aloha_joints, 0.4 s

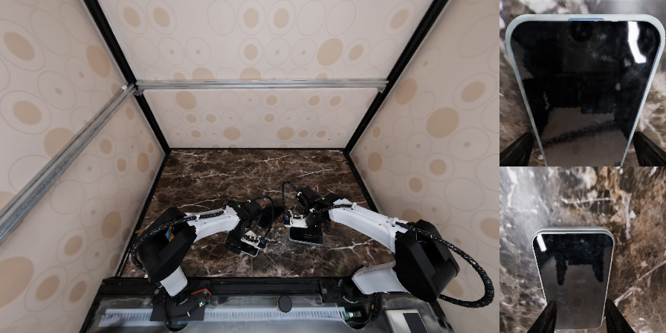R joints 29 86 50 -52 1 -52, 211 -188 47, 3 1 -100, 99 -15 2, 47. L joints -48 99 55 -47 0 65, 184 102 14, -2 1 -100, -92 38 2, 93. Camera -60 61 798, 64 -1 -77, -1 -100 1
[-0.838, 1.735, 0.960, -0.818, 0.008, 1.130, 0.99, 0.503, 1.506, 0.874, -0.908, 0.012, -0.914, 0.50]

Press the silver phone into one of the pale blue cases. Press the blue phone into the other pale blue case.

[-0.838, 1.735, 0.960, -0.818, 0.008, 1.130, 1.00, 0.507, 1.562, 0.799, -0.814, 0.013, -0.913, 0.48]
